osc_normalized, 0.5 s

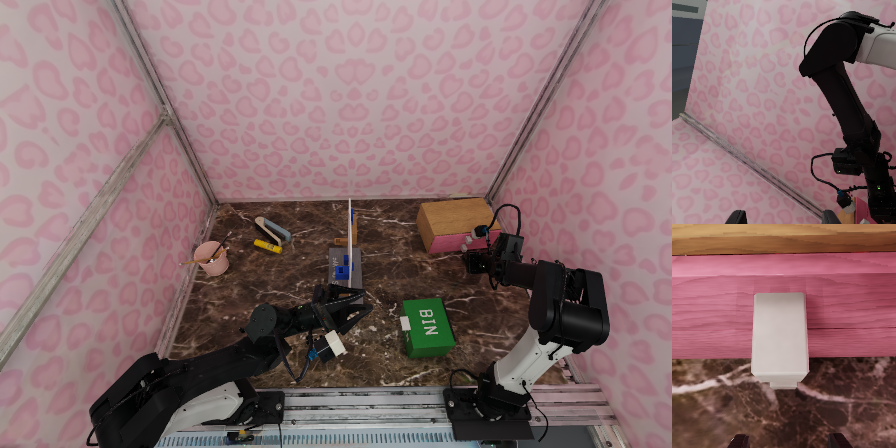R 413 -385 45, 69 7 -72, 9 -100 -1, 40. L 135 11 329, 9 -92 37, -42 -38 -83, 38. Camera -114 59 873, 64 1 -77, -1 -100 -2

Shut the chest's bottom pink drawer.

done
